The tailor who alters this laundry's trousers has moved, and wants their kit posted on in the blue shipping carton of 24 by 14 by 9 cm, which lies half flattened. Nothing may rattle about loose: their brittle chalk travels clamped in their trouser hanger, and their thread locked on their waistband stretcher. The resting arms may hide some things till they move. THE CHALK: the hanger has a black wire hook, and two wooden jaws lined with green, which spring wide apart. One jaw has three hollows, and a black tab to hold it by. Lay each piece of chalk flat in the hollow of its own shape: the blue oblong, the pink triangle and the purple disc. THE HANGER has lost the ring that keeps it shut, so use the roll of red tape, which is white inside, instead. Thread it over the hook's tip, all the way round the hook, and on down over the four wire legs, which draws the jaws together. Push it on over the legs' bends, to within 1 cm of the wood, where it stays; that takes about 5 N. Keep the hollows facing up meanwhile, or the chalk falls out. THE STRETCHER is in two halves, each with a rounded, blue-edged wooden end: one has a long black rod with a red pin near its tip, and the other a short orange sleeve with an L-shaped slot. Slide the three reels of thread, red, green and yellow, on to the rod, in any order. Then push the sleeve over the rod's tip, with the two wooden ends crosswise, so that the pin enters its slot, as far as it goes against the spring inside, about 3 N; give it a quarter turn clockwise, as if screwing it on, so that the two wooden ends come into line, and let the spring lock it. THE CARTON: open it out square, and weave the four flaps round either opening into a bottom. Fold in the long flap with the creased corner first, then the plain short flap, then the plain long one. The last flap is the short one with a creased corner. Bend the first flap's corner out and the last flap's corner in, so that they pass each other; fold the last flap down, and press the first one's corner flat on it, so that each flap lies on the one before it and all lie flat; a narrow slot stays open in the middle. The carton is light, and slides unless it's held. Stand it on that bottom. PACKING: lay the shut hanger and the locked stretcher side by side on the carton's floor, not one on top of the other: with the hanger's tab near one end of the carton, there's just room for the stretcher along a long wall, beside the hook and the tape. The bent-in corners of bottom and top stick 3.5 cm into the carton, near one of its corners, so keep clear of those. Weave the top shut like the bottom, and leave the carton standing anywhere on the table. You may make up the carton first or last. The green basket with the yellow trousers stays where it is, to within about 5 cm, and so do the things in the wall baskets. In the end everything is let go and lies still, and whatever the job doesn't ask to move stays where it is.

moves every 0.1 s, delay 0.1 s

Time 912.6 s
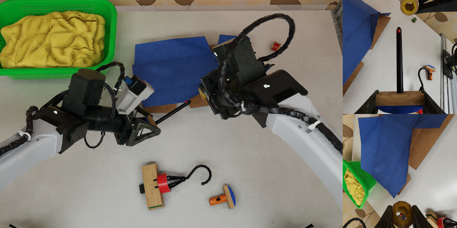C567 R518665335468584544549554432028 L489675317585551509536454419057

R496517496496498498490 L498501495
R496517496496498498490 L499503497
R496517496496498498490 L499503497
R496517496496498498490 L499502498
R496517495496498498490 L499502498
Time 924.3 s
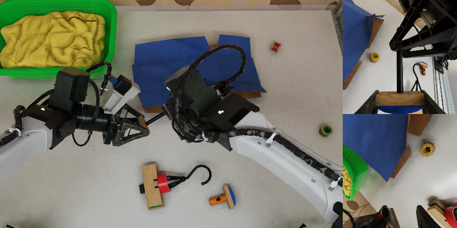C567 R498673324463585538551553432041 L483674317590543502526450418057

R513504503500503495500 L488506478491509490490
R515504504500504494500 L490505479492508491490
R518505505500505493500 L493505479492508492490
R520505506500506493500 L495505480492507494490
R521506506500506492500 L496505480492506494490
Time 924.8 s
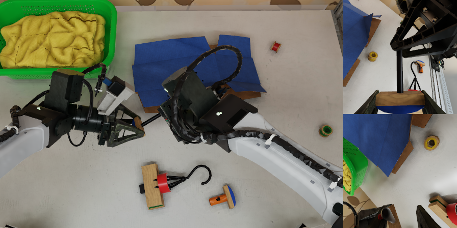C567 R496673323460584537552554433041 L481674316592540500522448417057

R521506507500506492500 L496505480492506494490
R521506507501506492500 L496505480492506494490
R521506507501506492500 L496505480492506494490
R521506507501506492500 L496505480492506494490
R521506507501506492500 L496505480492506494490
R521506507501506492500 L496505480492506494490
R521506507501506492500 L496505480492506494490
R521506507501506492500 L496505480492506494490
R521506507501506492500 L496505480492506494490
R521506507501506492500 L497505480492506494490
R521506507501506492500 L496505480492506494490
R521506507501506492500 L496505480492506494490
R521506507501506492500 L496505480492506494490
R521506507501506492500 L497505480492506494490
R521506507501506492500 L496505480492506494490
R521506507501506492500 L496505480492506494490
R521506507501506492500 L496505480492506494490
R521506507501506492500 L497505480492506494490
R521506507501506492500 L497505480492506494490
R521506507501506492500 L496505480492506494490
R521506507501506492500 L496505480492506494490
R521506507501506492500 L496505480492506494490
R521506507501506492500 L497505480492506494490
R521506507501506492500 L496505480492506494490
R521506507501506492500 L496505480492506494490
R521506507501506492500 L497505480492506494490
R521506507501506492500 L497505480492506494490
R521506507501506492500 L497505480492506494490
R521506507501506492500 L496505480492506494490
R521506507501506492500 L497505480492506494490
R521506507501506492500 L497505480492506494490
R521506507501506492500 L497505480492506494490
R521506507501506492500 L497505480492506494490
R521506507501506492500 L496505480492506494490
R521506507501506492500 L497505480492506494490
R522506507501506492500 L497505480492506494490
R522506507501506492500 L497505480492506494490
R527492501501506492500 L497505480492506494490
R532478494501506492500 L497505480492506494490
R539471487503503490500 L496505480492506494490
R545467482506500488500 L496506482492505495490
R544478482510494485500 L495508484492504497490
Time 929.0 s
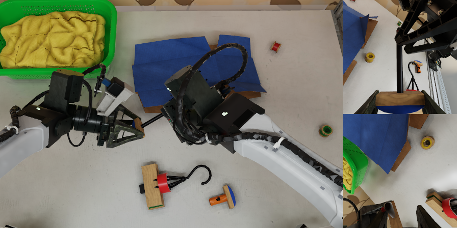C567 R499668320462585537553553434041 L481673315593537497519447417057

R540491482512489484500 L495509485492503498490
R532503484513484483500 L496509485492503498490
R528510485514482483500 L497509486492503498490
R522508490515480484500 L497509486492503498490
R518506494517480485500 L497509486493503498490
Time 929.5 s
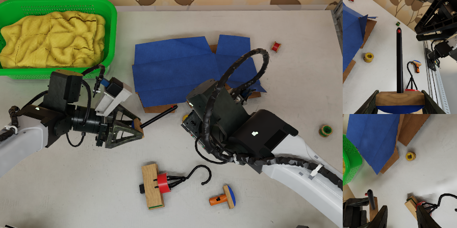C567 R512667314470585543570550448041 L481673315593536497518447417057

R513503499519479487505 L497509486493503498490
R510504501519479487505 L497509486492503498490
R507505503519478488500 L497509486492503498490
R505505505520478488500 L497509486493503498490
R503507508520478488500 L497509486493503498490
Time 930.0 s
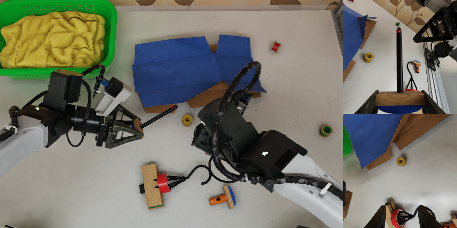C567 R517673311473583548587543475045 L481673315593536497518447417057

R502507510520478488500 L497509486493503498490
R500508514520479489500 L497509486493503498490
R499508515521479489500 L497509486493503498490
R497509518521479490500 L497508488493502499490
R496509521521479490500 L498506492495502499490
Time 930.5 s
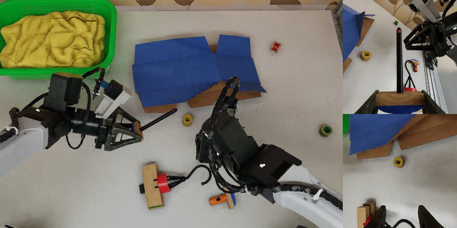C567 R519682311472580553595530506045 L480674313594535495516444418057

R493511524521479490500 L499504496497501500490
R490515525521479490500 L499503498
R488517526520479490500 L500503498
R487514525518481492500 L500503499
R486507524517483495500 L500503499
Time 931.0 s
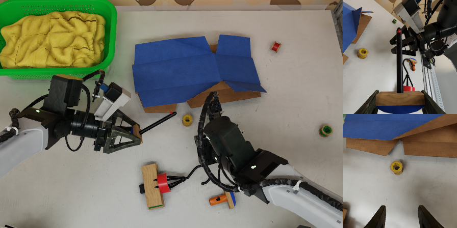C567 R518694318470575559593510535045 L480674311594534493515443419057

R486502521514487498500 L500503499
R487499518512490500500 L500503499
R489499516510493501500 L500503499
R491499513508494501500 L500503499
R492499511506495501500 L500503499
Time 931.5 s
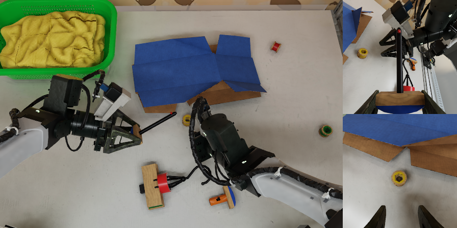C567 R515697323466571562589502546045 L480674311594534493515443419057

R493500510506496501500 L500502499
R493500509505496501500
R493499510505497501500
R494496509505497502500
R495494508505498503500
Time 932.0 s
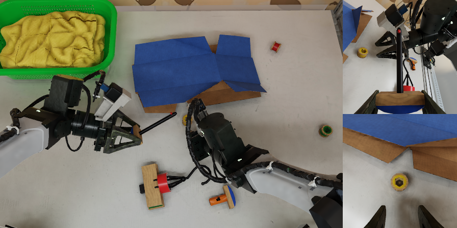C567 R514701325466571562587499549045 L480675311594534493515442420057

R495491507505499503500
R496492505504499503500
R496493504503499502500
R496493504503499503500
R496493504503499503500
R496493504503499502500
R496493504503499502500
R496493504503499502500
R496493504503499503500
R496494504503499503500
R496493504503499503500
R496493504503499502500
R497494504503499502500
R497494504503499502500
R496494503503499502500
R496494504503499502500
R496494503503498502500
R496494503503498502500
R496494503503499503500
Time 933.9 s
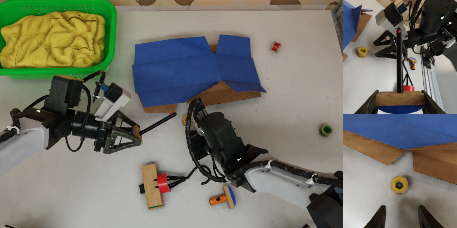C567 R514700326465569563587499549045 L480675311594534492515442420057

R496494504503499503500
R497494504503499503500
R497494503503499502500
R497495503503499502500
R497495503503499502500
R493500509502499502500
R490505513502499502500
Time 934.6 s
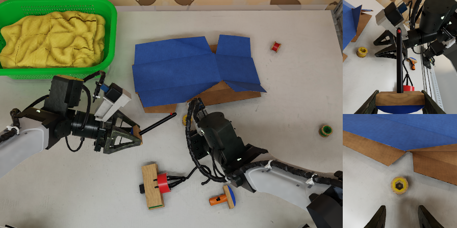C567 R513701326465569563587499549045 L480675311594534492515442420057

R489504515503499502500
R487498518505499504500
R486491519506499505500
R486491519506499505500
R488491517506499505500
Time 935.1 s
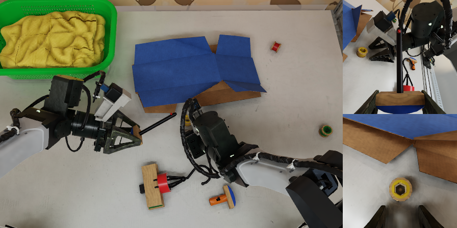C567 R512706328466571561587498549045 L480675311594534492515442420057

R489493516505499504500
R491495515505499503500
R491497514504499503500
R493498511503499502500
R495498508
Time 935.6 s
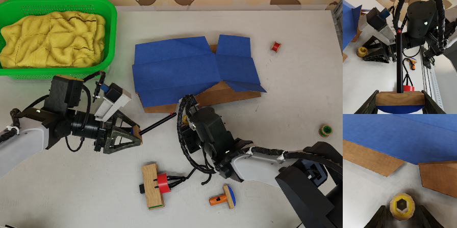C567 R509706332465568564587499549045 L480675311594534492515442420057

R497498505
R498498503
R498498503
R498498503
R498498503
R498498503
R498498503
R498498503
R499498502
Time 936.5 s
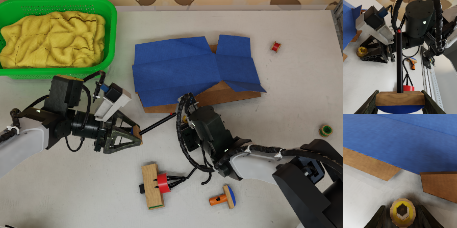C567 R508706333464568564587499550045 L480675311594534492515442420057

R499498502
R499498501
R499498501
R499498501
R499498501
R499498501
R499498501
R499498501
R500498501
R500498501
R499498501
R499498501
R500498501
R500498501
R499498501
R500498501501500501460
R500498501501500501460
R500498501501500501474
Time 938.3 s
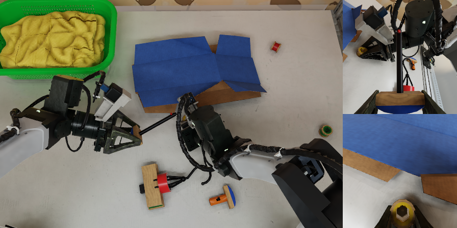C567 R508706333464568564587499550028 L480675311594534492515442420057

R499498501501500501473
R499498501501500501473
R503480494499501504490
R507461487497501507490
R512449480493502513490
R516445474489503519490
R518459470484504521490
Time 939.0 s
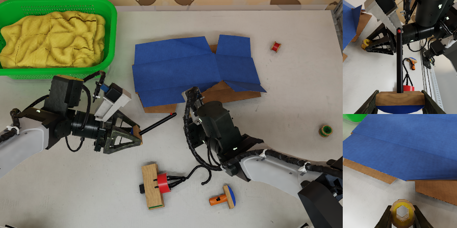C567 R510694332458564565587506549028 L480675311594534492515442420057

R517473465479503521490
R513480465477502521490
R510481467477501522490
R506479472478501523490
R502476476479501524490
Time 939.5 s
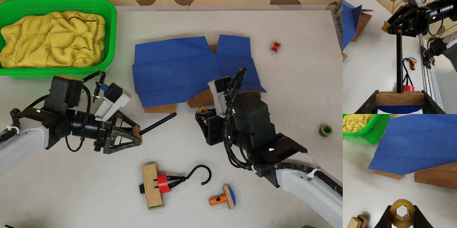C567 R517679326445561557584537540028 L480675311594534492515442420057

R497472482480501525490
R494468488482501526490
R492468493483501526490
R491469495484501526490
R488471499484501526490
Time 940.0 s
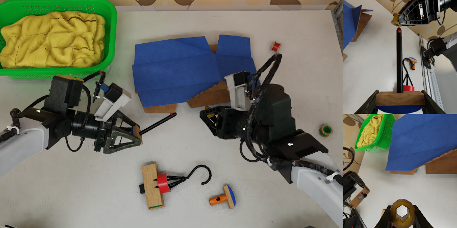C567 R518670324430554547569569523028 L480675311594534492515442420057

R486472504484501527490
R483474509486501526490
R483476511488501525490
R484476510492500521490
R485478506496500516490
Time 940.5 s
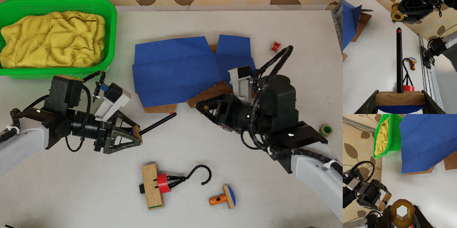C567 R513666327419542541548588504028 L480675311594534492515442420057

R486481502499500511490
R486484500500499508490
R486489498500499507490
R485493496500498505490
R486494495500499505490
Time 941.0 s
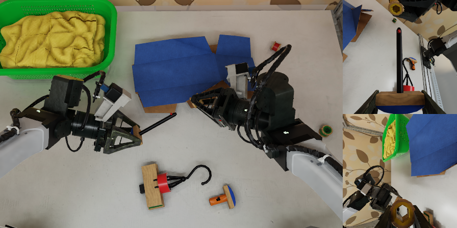C567 R511663328417536542540592500028 L480675311594534492515442420057

R489496495500499504490
R493498496
R496501497
R497502496
R497503496
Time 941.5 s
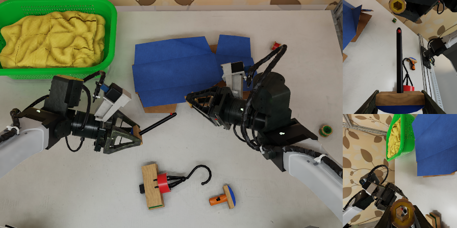C567 R508661328415533541537593501028 L480675311594534492515442420057

R497503496
R497503496
R497503495
R497503495
R498502496
R499501497
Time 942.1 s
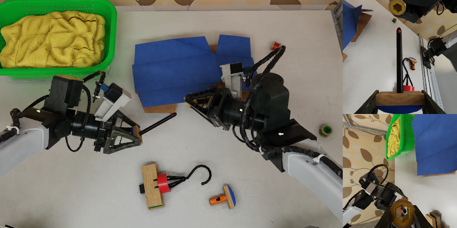C567 R508662328415533541536593500028 L480675311594534492515442420057

R499501497
R499501497
R499501497
R499501497
R499500498
R499499499
R500498499
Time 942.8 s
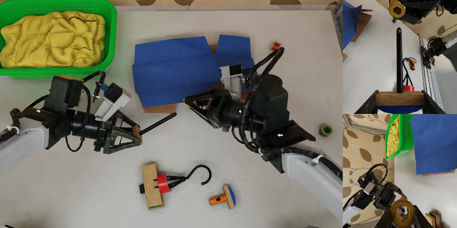C567 R507663327415533540537593500028 L480675311594534492515442420057

R500498499
R500498499
R500497499
R500497499
R500497499
R500497499
R500497499
R500497499
R498500496
R497502493
R498502494
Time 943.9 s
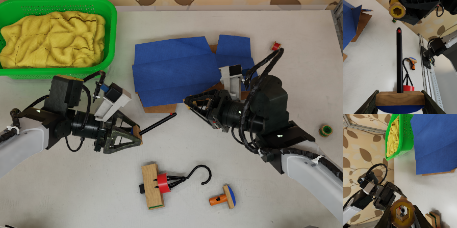C567 R507663327415534540537593500028 L480675311594534492515442420057

R497500496
R495499498
R495499498
R495499498
R495499499
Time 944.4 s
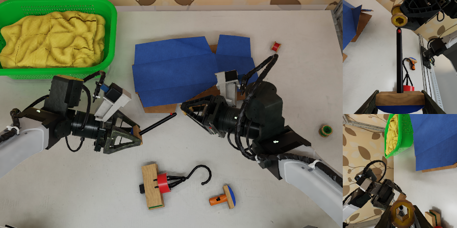C567 R505665324415534540537593500028 L480675311594534492515442420057

R495499499
R497499500
R500499502
R501499502
hold
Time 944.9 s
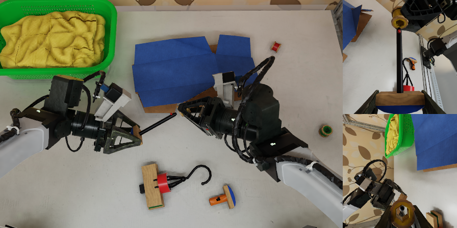C567 R504665324415533540537593500028 L480675311594534492515442420057

hold
hold
R498500500
R495501500
R493502499
R492503498
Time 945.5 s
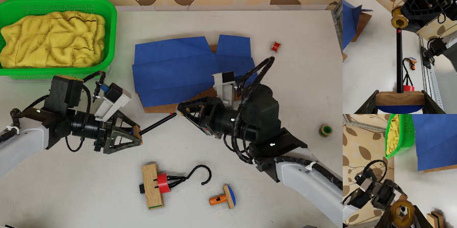C567 R503664324415533541536593501028 L480675311594534492515442420057

R492502500
R492501501
R492502501
R491504500
R489504498
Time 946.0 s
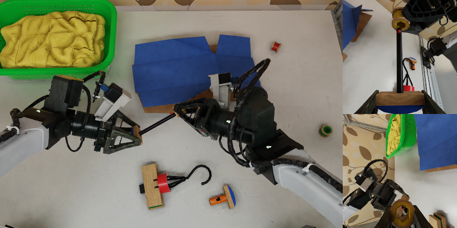C567 R501664323415533542536593501028 L480675311594534492515442420057

R489505497
R488506495
R486507493498497500490
R484508491498496500490
R484508490498495500490
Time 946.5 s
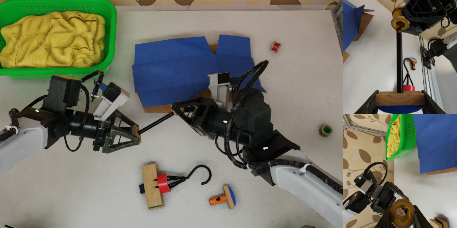C567 R500665324417533546537593501028 L479675312594534493516441421057

R483508488498494501490 L502499499
R481507486498493501490 L503498499
R479507485498493501490 L503497499
R500500500500500500490 L504496499502502498490
R500500500500500500490 L504496499502502498490
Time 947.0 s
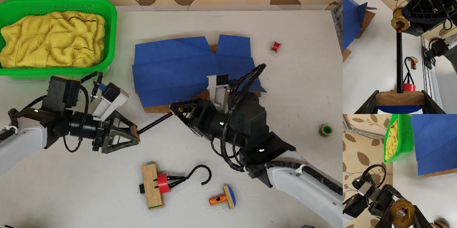C567 R499666325420534549539592500028 L478676312593536494518440422057

L505495499503502498490
R498500498 L504495499503502498490
R498500498 L504495499503502498490
R498500497 L504495499503502498490
R498500497 L504495499503502498490
R505497498499495501490 L504495499503502498490
R511495498498493501490 L503495500503502498490
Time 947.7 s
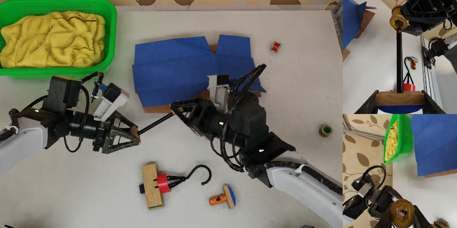C567 R500666325420534550539592500028 L479676312593536493517440422057

R509496496498492501490 L502496500502501498490
R509495496498491501490 L499497502
R508493496499491501490 L497499503
R510491497499492501490 L496500502
R507490498500492500490 L496500501
